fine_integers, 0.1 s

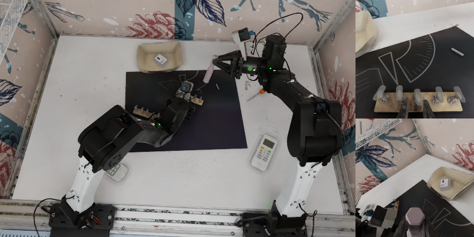R 500 -103 189, 22 96 -15, 84 -26 -47, 19. L 439 -13 30, 85 -32 -43, -35 -94 0, 17. Camera -41 17 891, 42 0 -91, 5 -100 2
50007,-10262,18932,-16526,-7513,-9494,1944,43870,-1274,3035,24680,-4491,15569,1728

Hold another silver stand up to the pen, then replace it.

50010,-10265,18953,-16531,-7517,-9509,660,40794,-1556,3694,24998,-4771,15254,1810
